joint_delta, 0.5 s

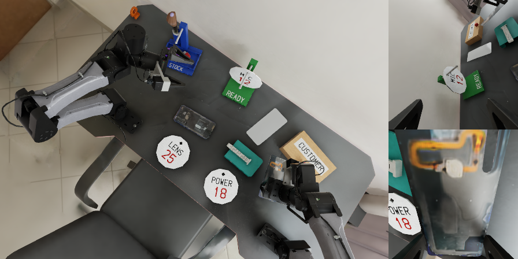R joints 41 72 44 -56 -11 22, 130 -234 74, -7 23 -97, 33 -92 -23, 70. L joints -9 45 30 -7 53 71, 226 231 234, 42 -88 -24, -62 -9 -78, 84. Camera -6 7 952, 15 12 -98, 63 -78 0

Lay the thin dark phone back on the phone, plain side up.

R471429606629201660483 L208727531967349521508
